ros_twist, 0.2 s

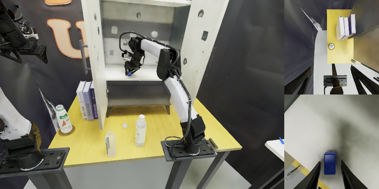R 508 -67 349, 35 29 -89, 64 -77 0, 46. L 272 357 494, 45 -1 -89, 0 -100 2, 92. Camera -320 -18 683, 84 -15 -52, -14 -99 7

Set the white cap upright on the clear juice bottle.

right_twist: {linear: {x: 0.000, y: -0.010, z: 0.013}, angular: {x: 0.01, y: 0.02, z: -0.01}}
right_gripper: {position: 0.046}
left_twist: {linear: {x: 0.000, y: 0.000, z: 0.000}, angular: {x: 0.00, y: 0.00, z: 0.00}}
left_gripper: {position: 0.092}
